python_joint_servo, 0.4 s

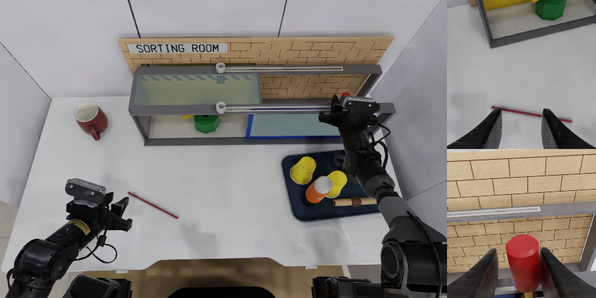R joints -1 90 -53 1 -20 0, 472 -331 228, 97 -6 -23, -6 -100 -2, 33. L joints -17 36 -38 0 49 1, 196 248 210, 68 -21 -70, -29 -96 0, 33. Camera 2 2 868, 45 -1 -89, 0 -100 1
right.servo_j([-0.023, 1.565, -0.917, 0.024, -0.344, -0.006])
right.gripper.move(0.033)
left.servo_j([-0.292, 0.628, -0.659, 0.004, 0.855, 0.009])
left.gripper.move(0.033)

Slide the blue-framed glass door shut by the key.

right.servo_j([0.206, 1.568, -0.930, 0.007, -0.358, -0.007])
right.gripper.move(0.032)
left.gripper.move(0.034)
